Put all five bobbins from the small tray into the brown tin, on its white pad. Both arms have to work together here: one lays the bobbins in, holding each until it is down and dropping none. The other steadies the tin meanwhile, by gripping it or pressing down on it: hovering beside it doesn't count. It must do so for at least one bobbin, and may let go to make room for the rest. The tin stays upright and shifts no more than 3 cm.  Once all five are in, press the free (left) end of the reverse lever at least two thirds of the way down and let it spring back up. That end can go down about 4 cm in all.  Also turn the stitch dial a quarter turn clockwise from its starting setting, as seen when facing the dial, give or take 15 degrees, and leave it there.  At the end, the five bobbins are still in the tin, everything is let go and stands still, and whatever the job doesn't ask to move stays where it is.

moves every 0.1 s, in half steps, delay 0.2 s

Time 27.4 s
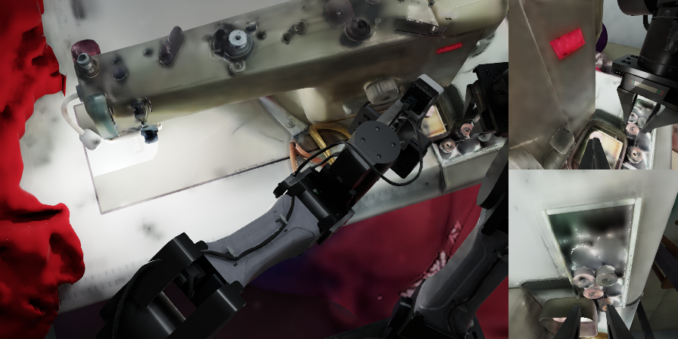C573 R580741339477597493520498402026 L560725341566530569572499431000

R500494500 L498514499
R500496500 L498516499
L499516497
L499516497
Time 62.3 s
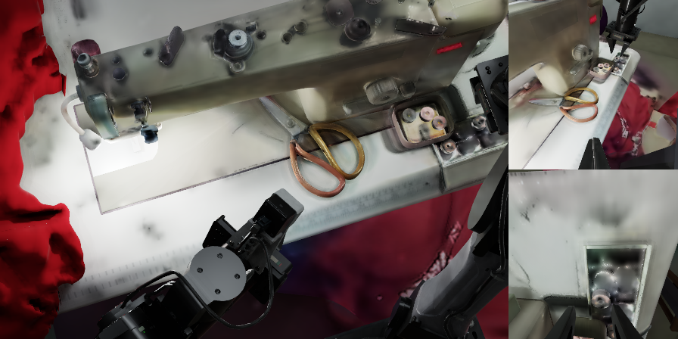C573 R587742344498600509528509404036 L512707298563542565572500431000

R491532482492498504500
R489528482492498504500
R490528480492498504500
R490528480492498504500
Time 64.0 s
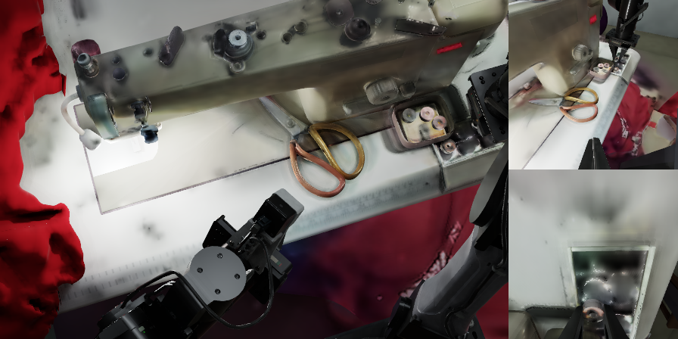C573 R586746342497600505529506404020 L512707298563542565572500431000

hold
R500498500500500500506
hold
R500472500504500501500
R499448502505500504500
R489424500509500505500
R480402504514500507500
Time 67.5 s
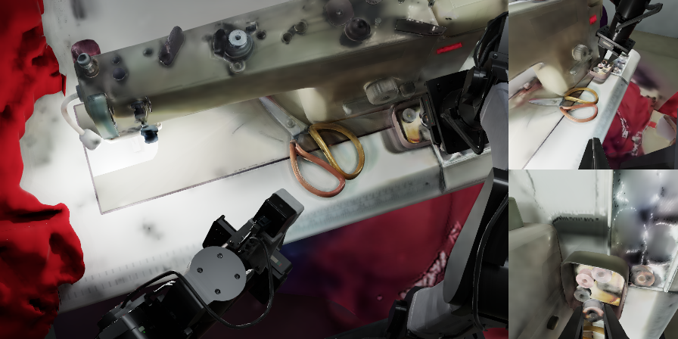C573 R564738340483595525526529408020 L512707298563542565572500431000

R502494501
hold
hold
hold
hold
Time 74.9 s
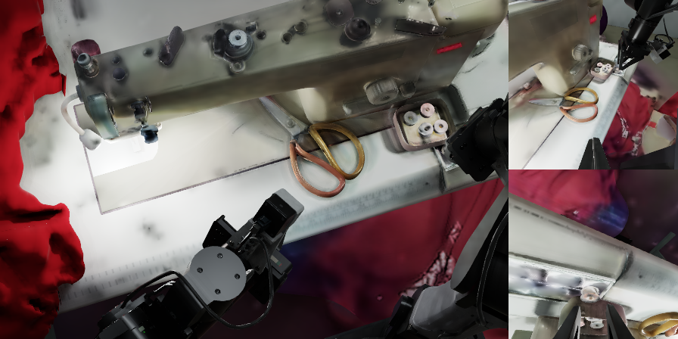C573 R574741330481597516427497432026 L512707298563542565572500431000

R496486524513506506500
R497488522511504506500
R497490516508502503500
R499492510
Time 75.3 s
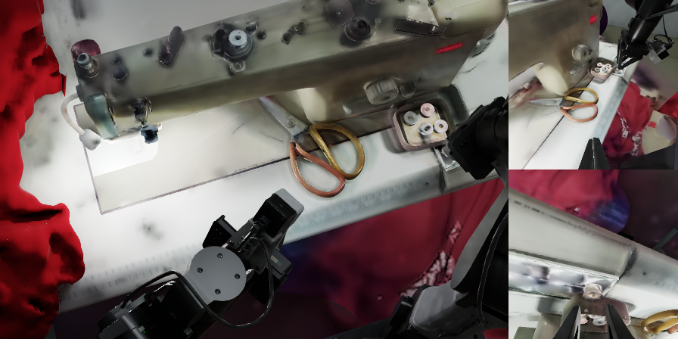C573 R574741331479596519426497433026 L512707298563542565572500431000

R502492507
R502494505
R502494505
R503494503
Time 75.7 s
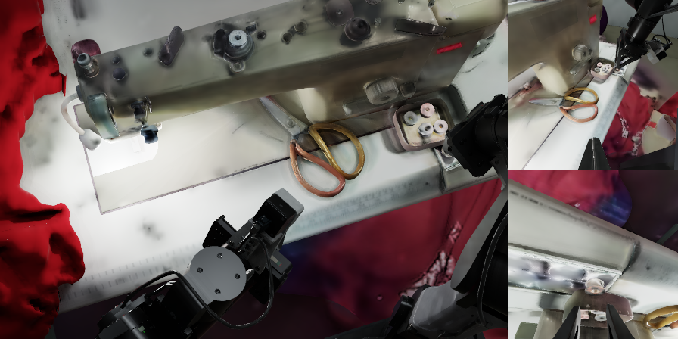C573 R573741332478595521425497433026 L512707298563542565572500431000

R503494503
R503494503
R503494503
R503494503
R503494503
R501496503
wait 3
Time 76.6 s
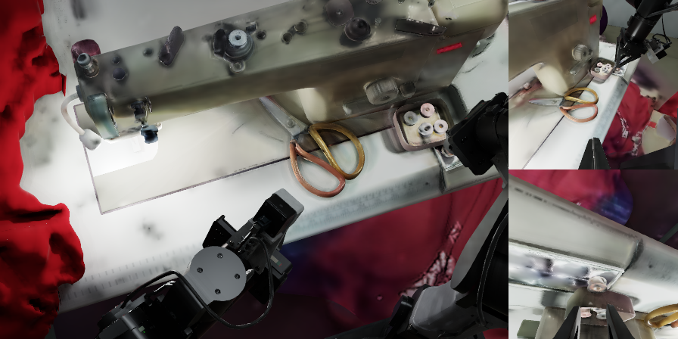C573 R574740333478595521425498433026 L512707298563542565572500431000

R500504494500500500511
R502508488500500500511
R502512488500500500506
R502518488
R500524487
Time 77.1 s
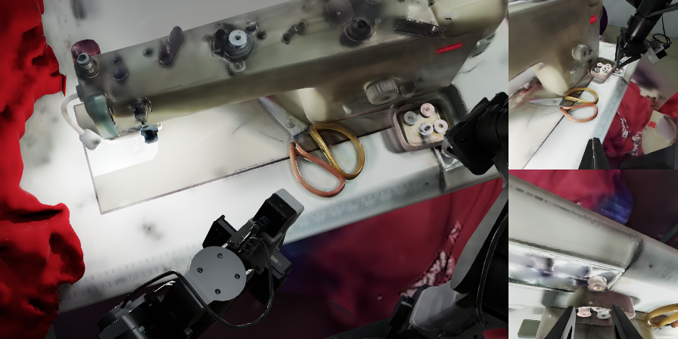C573 R574740333479595522425499434036 L512707298563542565572500431000

R496532486
R495534483
R495536485
R493538485
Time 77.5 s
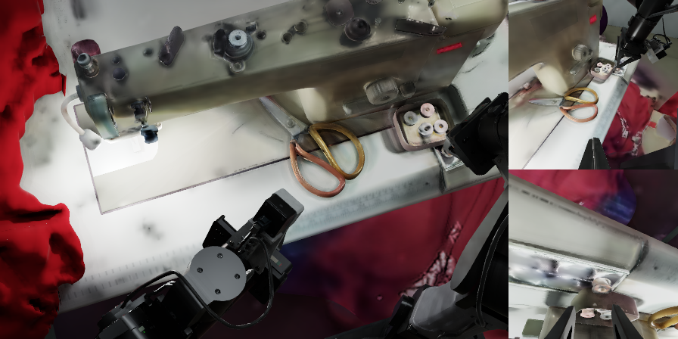C573 R575741333480595523425500434036 L512707298563542565572500431000

R493538485
R491536484495498502500
R493532485492498504500
R491530482492498504500
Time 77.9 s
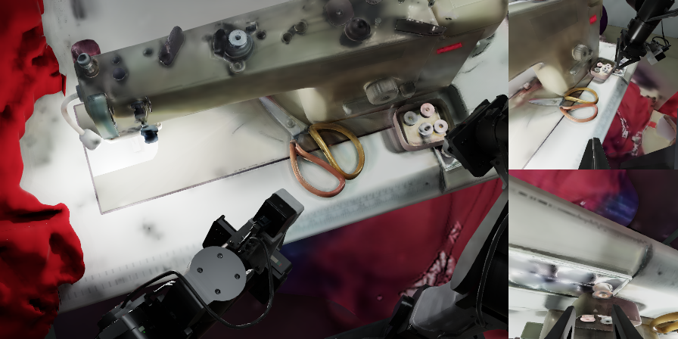C573 R575742333480595525425502434036 L512707298563542565572500431000

R491530482492498504500
R491530482492498504500
R491530482492498504500
R491526484492498504500
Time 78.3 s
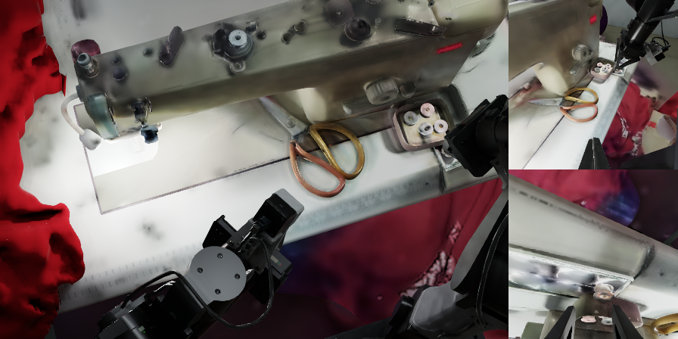C573 R575742333480595525425502434036 L512707298563542565572500431000

R495516490
R499506496
hold
hold
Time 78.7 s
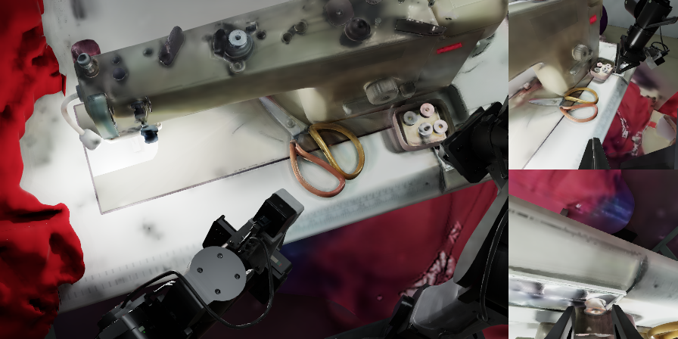C573 R574745332479595522425499434036 L512707298563542565572500431000

hold
R499502497500500500479
R499502497500500500479
R499502497497500501489
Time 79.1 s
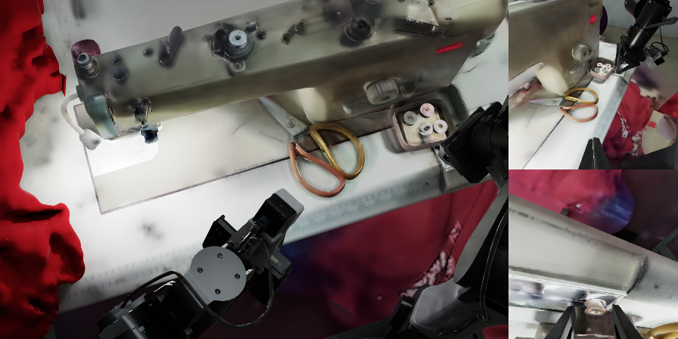C573 R574746332479595522426499433032 L512707298563542565572500431000

hold
hold
hold
R501500498500500500506
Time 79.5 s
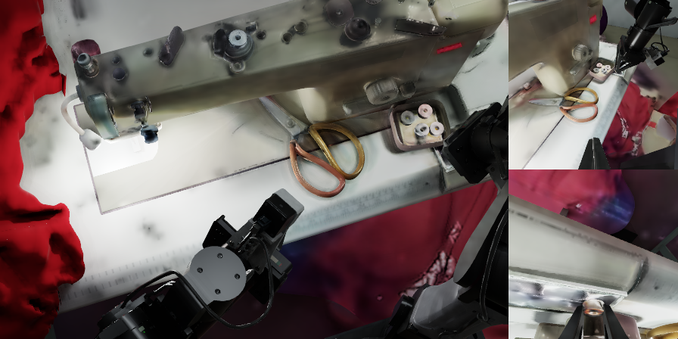C573 R574746332479595522426499433020 L512707298563542565572500431000

hold
R501476498503490499500
R501452498505478498500
R496432501508466494500
R491412507513458494500
R485420512518454491500
R477434511518450491500
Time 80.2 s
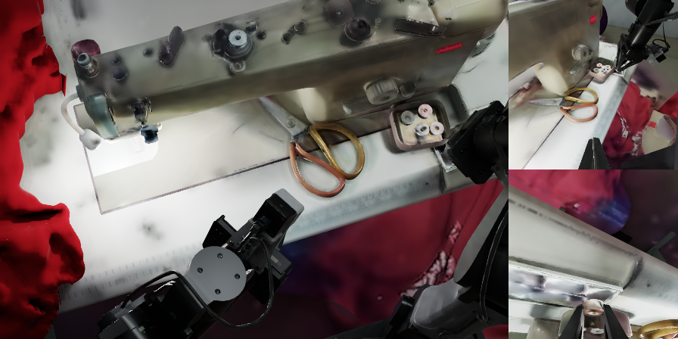C573 R574743331477595520433499426020 L512707298563542565572500431000

R471454509517448493500
R468460512519446494500
R468460519522444493500
R469462523523444493500
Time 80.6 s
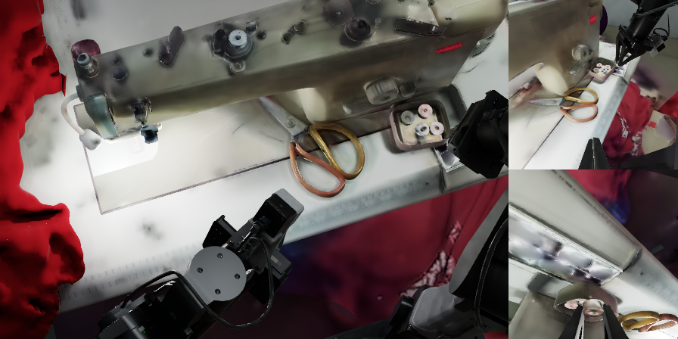C573 R572738331476595519453506412020 L512707298563542565572500431000

R468462525524444491500
R467464527524444491500
R467464527524444491500
R467466527524446491500
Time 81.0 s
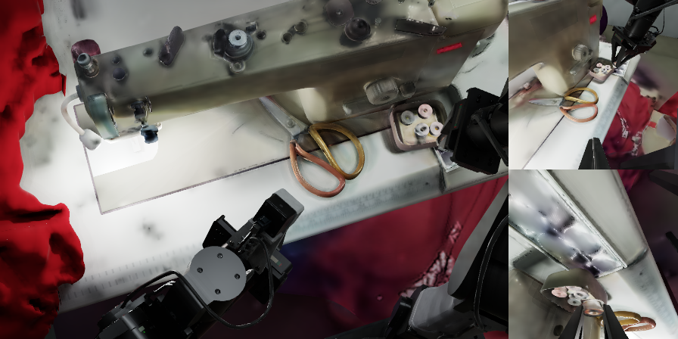C573 R569737332474595519474512404020 L512707298563542565572500431000

R469468527523446493500
R472470526523446493500
R474472527525446494500
R474476525523444493500
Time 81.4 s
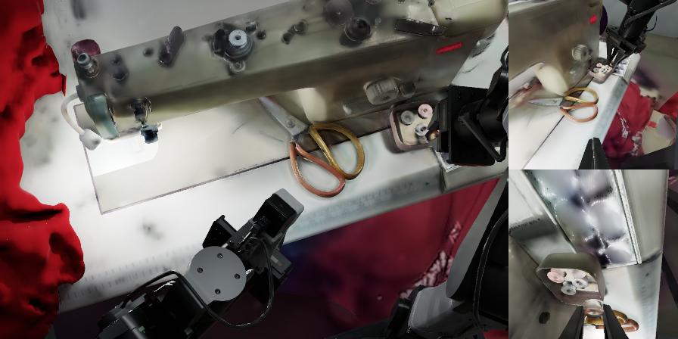C573 R565737334472594518500519402020 L512707298563542565572500431000

R477482524518458496500
R481488525515474499500
R484492526513486500500
R486496527511490500500
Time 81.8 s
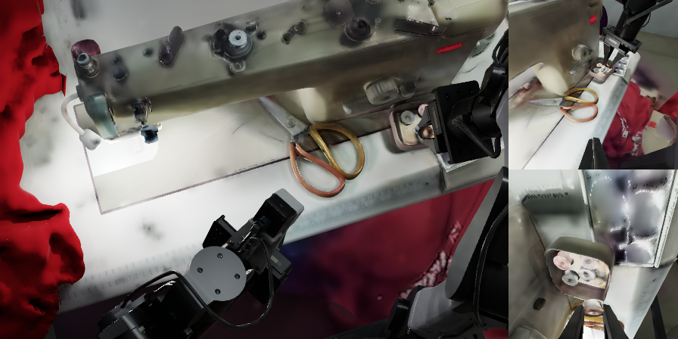C573 R562737335470594517523525406020 L512707298563542565572500431000

R486498529513492500500
R488498530513494500500
R490494528513496500500
R490492524511496500500
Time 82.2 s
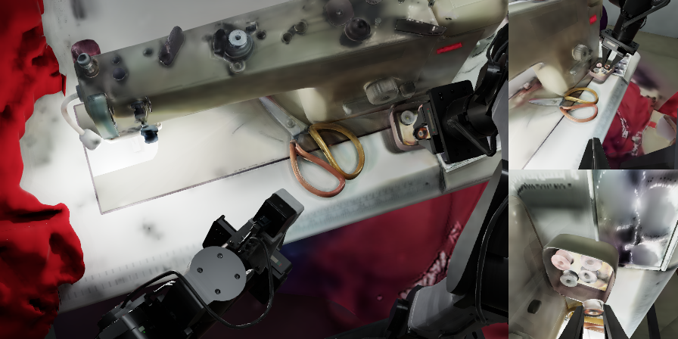C573 R561738335470594517525525406020 L512707298563542565572500431000

R488490521510498501500
R491490520510498501500
R491490520510498501500
R492490518510498501500
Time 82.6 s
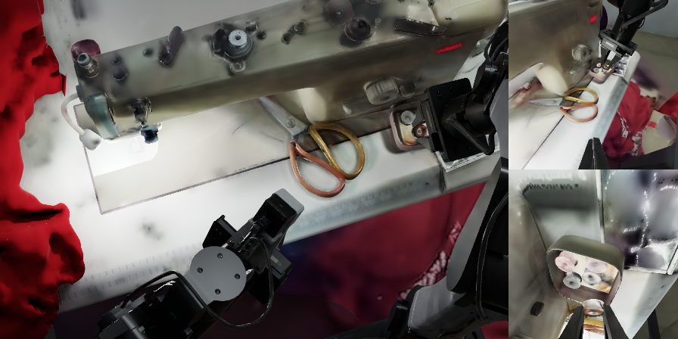C573 R561738336470594517526525407020 L512707298563542565572500431000

R492492516508498501500
R496492511506500500500
R497492508
R499494504
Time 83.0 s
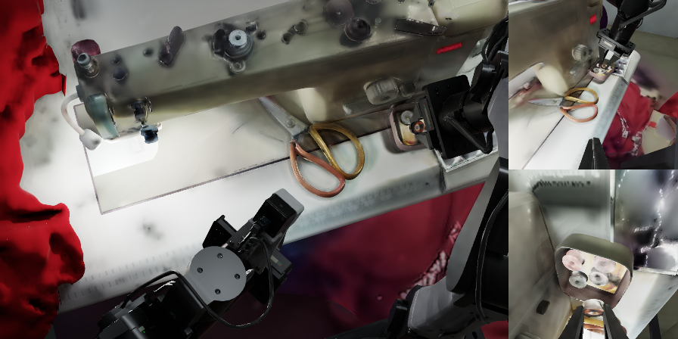C573 R560738338469593519527528408020 L512707298563542565572500431000

R499494502
R500494500
R502496501
R502496501
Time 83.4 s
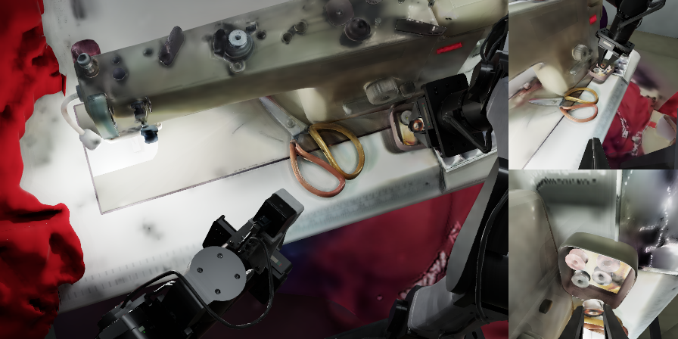C573 R559738338469593520527529408020 L512707298563542565572500431000

R500496500
R500496500
R500496500
hold
hold
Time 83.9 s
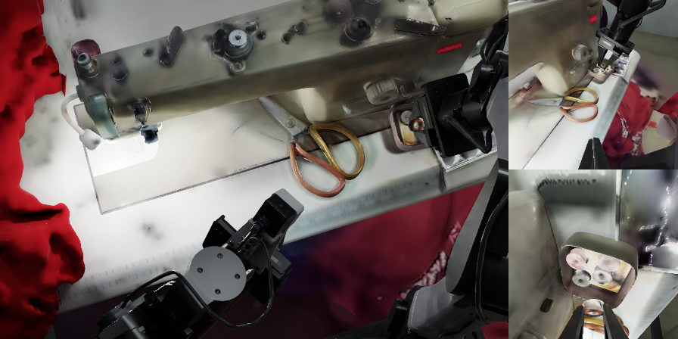C573 R559737338469593520527529408020 L512707298563542565572500431000

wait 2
R494510498499504502500
R491520497499508504500
R489520496499508504500
R492520499499506502500
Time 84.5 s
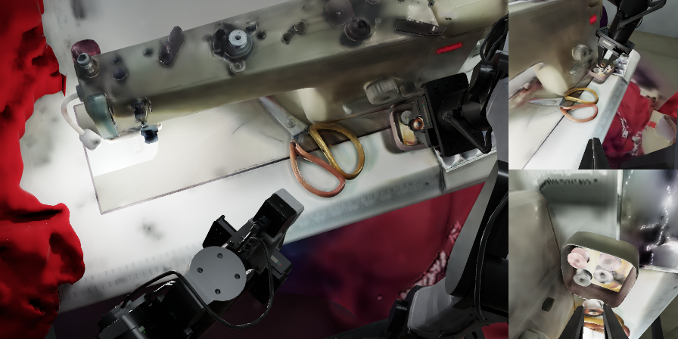C573 R559738338469593521526529408020 L512707298563542565572500431000

R497518503
R501520504
R501522503
R501524503
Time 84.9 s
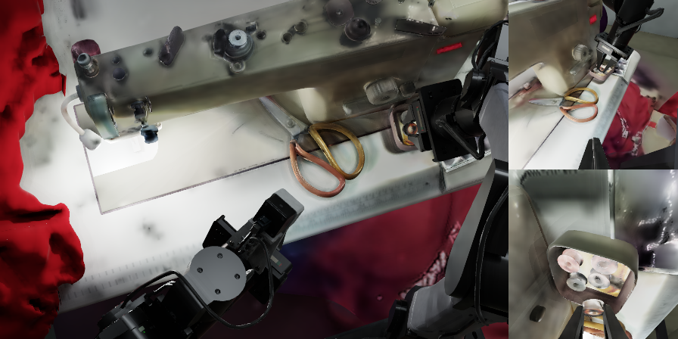C573 R558740337469593521523529407020 L512707298563542565572500431000

R502528501
R503528499
R501526496
R501524496495502502500
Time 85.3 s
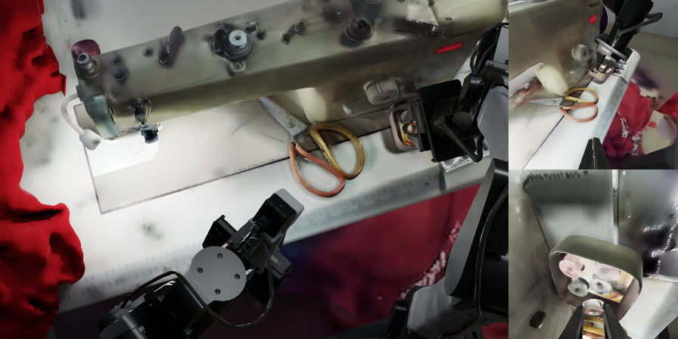C573 R558741338470592523523531408020 L512707298563542565572500431000

R500524494492502504500
R500522494492502504500
R501522492492502504500
R500518494495500502500
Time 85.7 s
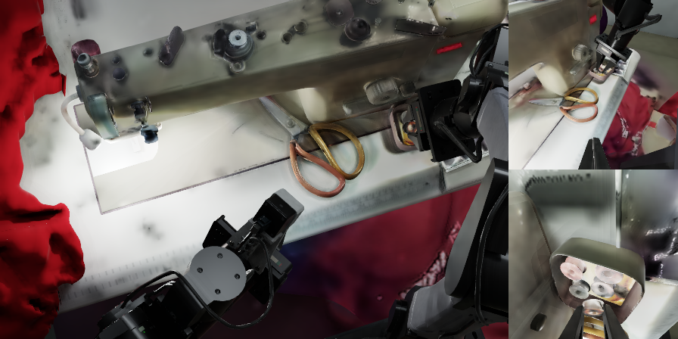C573 R558742339470592523523531408020 L512707298563542565572500431000

R499510496
R501504498
hold
hold
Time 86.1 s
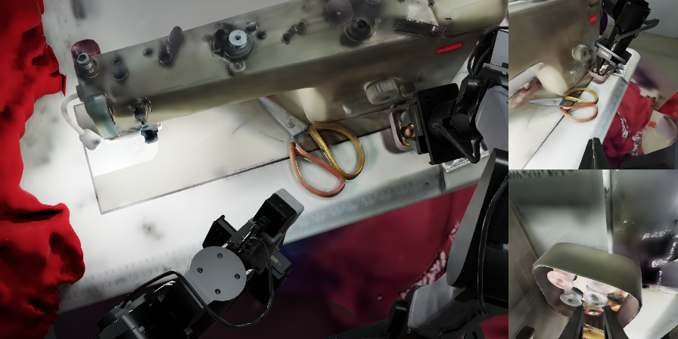C573 R558744338469593521523529407020 L512707298563542565572500431000

R501502498500500500514
R501502498500500500506
hold
hold
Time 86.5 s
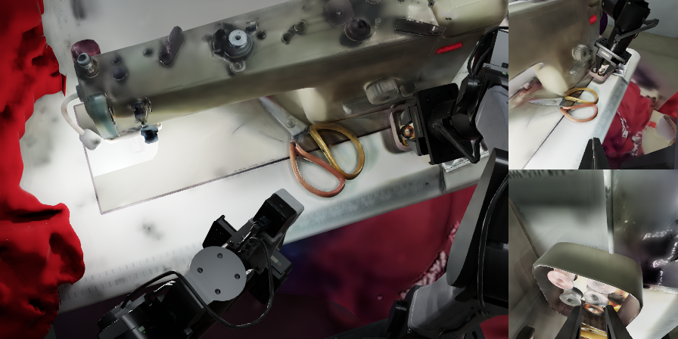C573 R558744338469592522523529407027 L512707298563542565572500431000

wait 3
R503474499
R503448499
R503426499510492495500
R504408499523482489500
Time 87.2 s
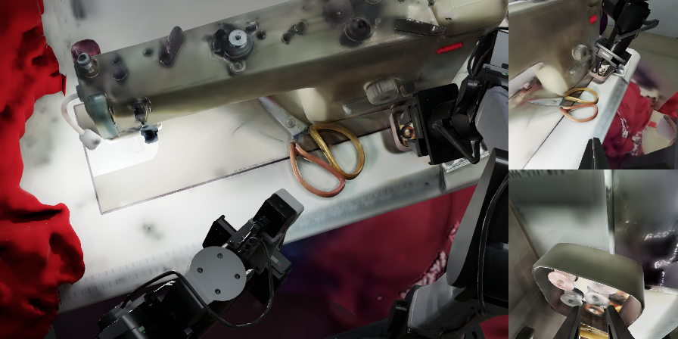C573 R558744337468592521522529407026 L512707298563542565572500431000

R503404497535472485500
R501412492540468482500
R498436487538464482500
R493458483536462481500
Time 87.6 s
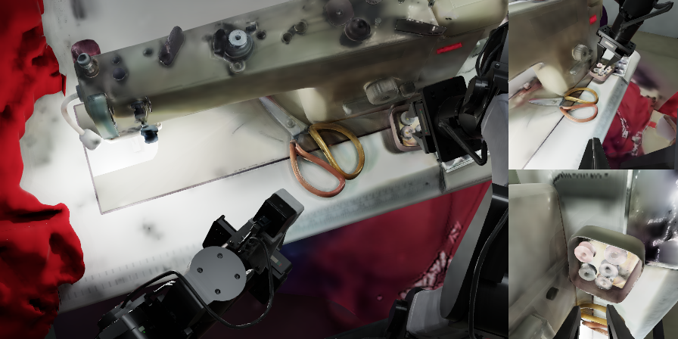C573 R558734338471591530530538413026 L512707298563542565572500431000

R493468489539462480500
R495464496543460479500
R497456508550460479500
R500452513552460478500
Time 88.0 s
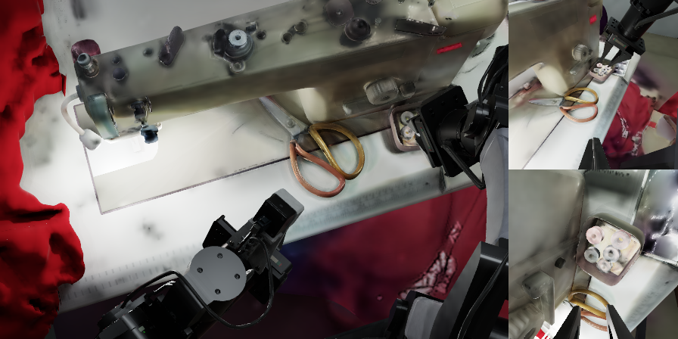C573 R557730333472588538548548426026 L512707298563542565572500431000

R497452514555460477500
R495452513555460477500
R493450514555460477500
R491450514557458475500
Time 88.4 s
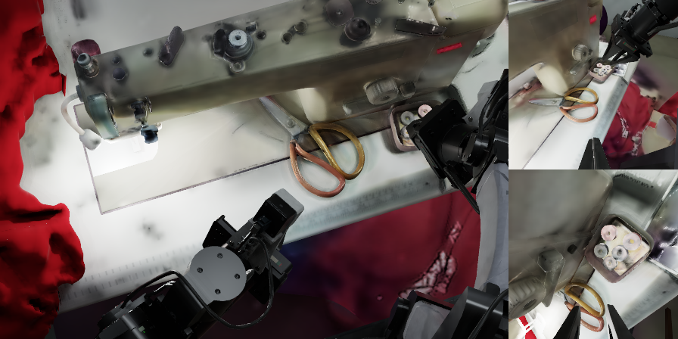C573 R557727331471582549561555443026 L512707298563542565572500431000

R488450515557458475500
R487452514557458475500
R482450515557458475500
R478448514557458475500
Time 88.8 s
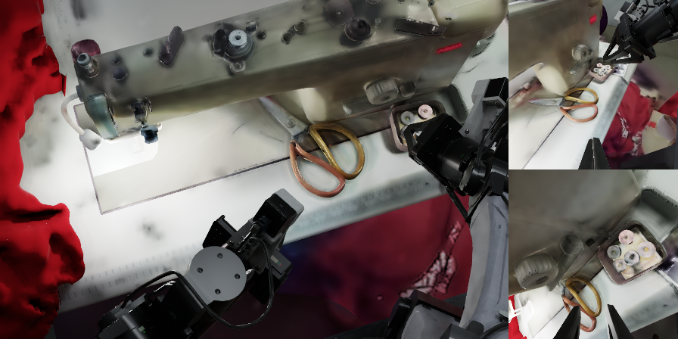C573 R555725330467573560574559469026 L512707298563542565572500431000

R472448514560458474500
R468450512560460474500
R464452513560460474500
R459454513560460474500
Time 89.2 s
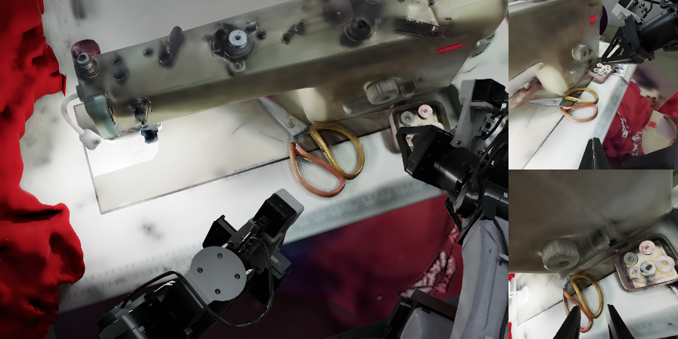C573 R552723329461563568582557494026 L512707298563542565572500431000

R455452514560458474500
R451454513560458474500
R450452515562458475500
R453454513562458473500
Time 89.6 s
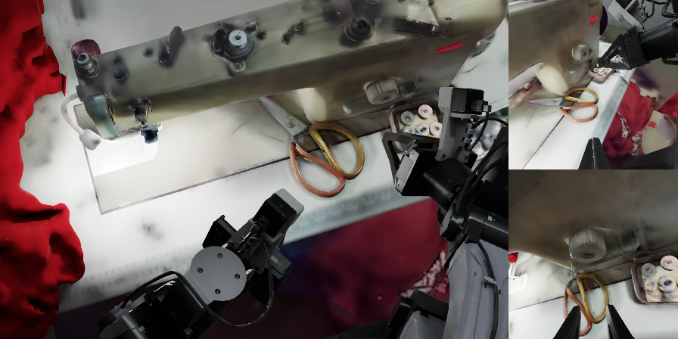C573 R546722329455553572585549518026 L512707298563542565572500431000

R457454515564458474500
R459454513564458474500
R461460516562462475500
R461468516557464477500
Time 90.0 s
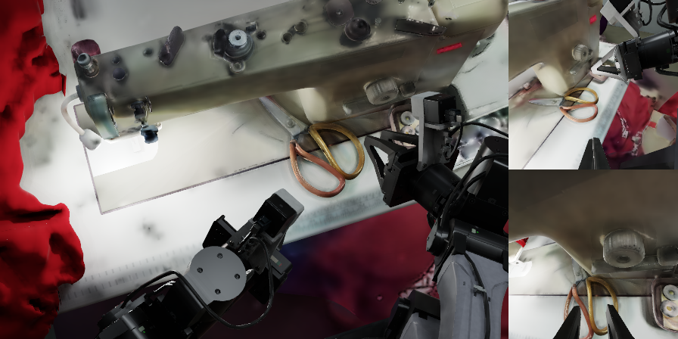C573 R541722329447543573584538539026 L512707298563542565572500431000

R465472515551468482500
R476466515543476485500
R481464517541480485500
R482468515541480485500
